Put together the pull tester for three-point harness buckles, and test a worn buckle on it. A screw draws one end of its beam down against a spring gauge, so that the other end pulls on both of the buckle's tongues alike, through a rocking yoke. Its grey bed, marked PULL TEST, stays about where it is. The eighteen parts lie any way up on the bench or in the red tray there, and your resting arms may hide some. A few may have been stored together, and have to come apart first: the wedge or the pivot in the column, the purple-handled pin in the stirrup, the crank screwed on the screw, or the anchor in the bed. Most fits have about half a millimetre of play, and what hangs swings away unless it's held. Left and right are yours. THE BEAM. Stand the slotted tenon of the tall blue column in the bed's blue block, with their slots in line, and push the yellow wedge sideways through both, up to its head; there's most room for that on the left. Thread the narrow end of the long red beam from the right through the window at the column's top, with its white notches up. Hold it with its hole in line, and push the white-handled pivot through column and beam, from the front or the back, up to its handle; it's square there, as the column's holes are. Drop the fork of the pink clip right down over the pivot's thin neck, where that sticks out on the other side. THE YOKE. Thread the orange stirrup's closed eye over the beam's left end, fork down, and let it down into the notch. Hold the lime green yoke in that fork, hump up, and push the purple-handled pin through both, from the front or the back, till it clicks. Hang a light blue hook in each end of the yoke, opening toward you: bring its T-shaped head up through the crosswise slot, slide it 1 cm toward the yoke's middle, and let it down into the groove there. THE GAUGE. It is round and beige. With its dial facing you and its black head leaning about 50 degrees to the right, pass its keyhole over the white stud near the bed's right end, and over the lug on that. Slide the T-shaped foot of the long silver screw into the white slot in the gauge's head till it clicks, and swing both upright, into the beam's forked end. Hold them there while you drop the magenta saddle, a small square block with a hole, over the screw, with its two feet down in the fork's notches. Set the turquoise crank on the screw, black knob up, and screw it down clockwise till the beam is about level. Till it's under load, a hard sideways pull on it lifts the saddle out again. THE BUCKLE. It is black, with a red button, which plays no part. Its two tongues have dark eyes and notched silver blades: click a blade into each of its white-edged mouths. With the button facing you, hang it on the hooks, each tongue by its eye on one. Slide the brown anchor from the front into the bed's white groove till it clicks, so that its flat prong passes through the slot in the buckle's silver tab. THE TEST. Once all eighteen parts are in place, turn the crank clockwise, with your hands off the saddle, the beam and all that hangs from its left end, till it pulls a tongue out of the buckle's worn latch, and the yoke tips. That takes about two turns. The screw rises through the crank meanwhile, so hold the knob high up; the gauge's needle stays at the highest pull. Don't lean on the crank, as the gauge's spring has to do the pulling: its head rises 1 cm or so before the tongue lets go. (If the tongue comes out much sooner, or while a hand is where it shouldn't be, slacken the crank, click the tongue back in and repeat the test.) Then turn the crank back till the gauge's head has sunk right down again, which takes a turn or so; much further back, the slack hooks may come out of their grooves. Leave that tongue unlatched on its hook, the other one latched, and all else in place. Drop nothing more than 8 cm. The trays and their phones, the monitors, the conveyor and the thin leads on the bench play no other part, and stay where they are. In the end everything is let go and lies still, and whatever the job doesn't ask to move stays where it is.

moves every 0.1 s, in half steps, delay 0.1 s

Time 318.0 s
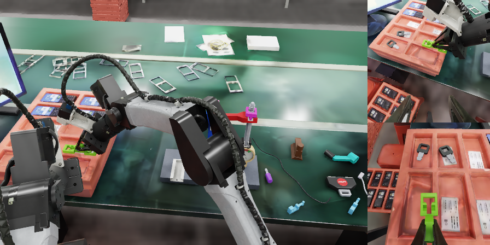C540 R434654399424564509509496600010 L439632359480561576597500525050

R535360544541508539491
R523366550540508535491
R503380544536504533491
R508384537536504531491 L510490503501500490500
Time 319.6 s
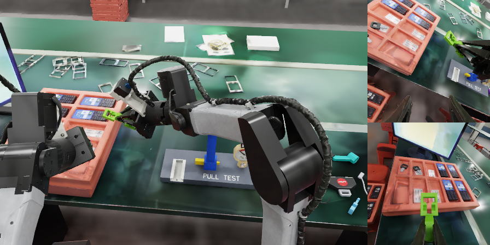C540 R466628402414535537527471592010 L451620365503565576590465526050

R552382496552508528491 L538476501488496467500
R569390483552510528491 L544466505486498463500
R554390496548510525491 L534476502488498471500
R553386490553510524491 L536478500486496471500
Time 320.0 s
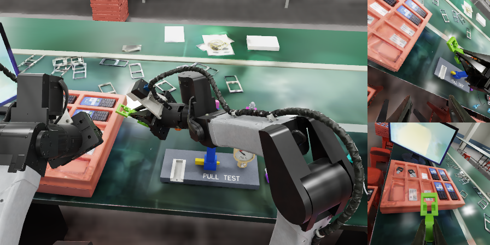C540 R476622398413523544533462586010 L457615368513567573583453528050

R555392482555510524491 L542478499484498469500
R570400469555512524491 L550468503482498465500
R556400480549510521491 L534476500486496473500
R552400475553510520491 L538480499482496473500
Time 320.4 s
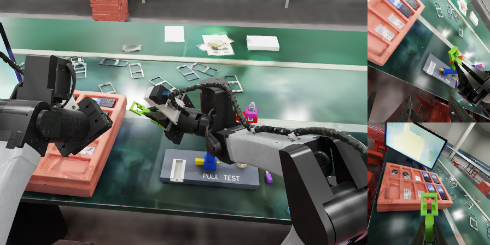C540 R484620394414515549538455581010 L462611370522568570577444530050

R556408466555510520491 L544478495480498471500
R569420453555512520491 L552470498478498466500
R554418466549510517491 L538480497482496475500
R551416463551512516491 L545482493478496472500
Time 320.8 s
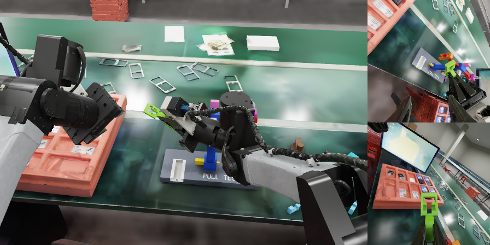C540 R493617387416504554544446572010 L470607373532570564569437535050

R555426458551514514491 L553478492474496470500
R559440454547516513491 L554472496474496470500
R553440459543514513491 L560476496470494470500
R542438471539512511491 L559482492468494472500
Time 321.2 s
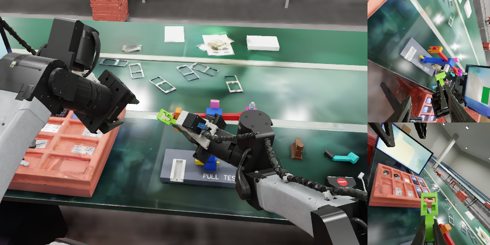C540 R501618380419496558549441564010 L480603375541571557560432542050

R536440476535512510491 L557482488468494472500
R527442484532510508491 L535488486473494480500
R517442491528508508491 L527490486479498487500
R512442497526506508491 L525494486485502491500
